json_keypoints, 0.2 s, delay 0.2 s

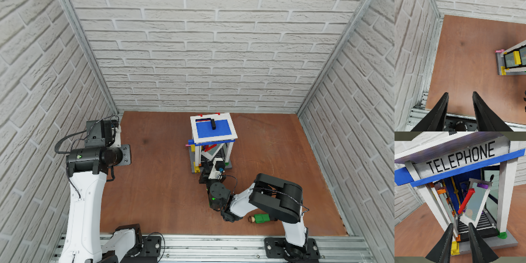R 307 12 141, 99 12 -1, 11 -96 -25, 26. L 248 339 291, 56 8 -83, 14 -99 0, 41. Camera -121 68 897, 62 0 -78, 1 -100 1
{"right": {"points": [188.2, -2.2, 142.9, 304.9, 33.6, 147.0, 309.8, -10.3, 135.3]}, "left": {"points": [181.5, 329.9, 390.5, 252.5, 309.1, 291.2, 244.2, 369.2, 291.2]}}

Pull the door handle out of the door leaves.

{"right": {"points": [201.8, -28.4, 168.4, 317.0, 11.2, 177.1, 323.0, -27.6, 153.3]}, "left": {"points": [181.5, 329.9, 390.6, 252.6, 309.2, 291.4, 244.3, 369.1, 291.5]}}
